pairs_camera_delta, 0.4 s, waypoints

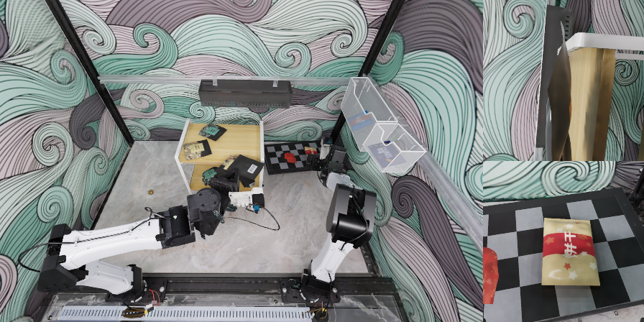R 357 -13 976, 6 -31 95, 100 7 -4, 85. L -18 36 629, 39 -65 66, 9 74 67, 7. Camera 873, 0 -65 -76

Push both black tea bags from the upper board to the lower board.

R: position x=+0 y=+0 z=+0 rotation rx=-0.2 ry=+0.0 rz=-0.3 grip=-1 | L: position x=-13 y=+53 z=-5 rotation rx=+1.3 ry=-4.8 rz=+6.2 grip=-5
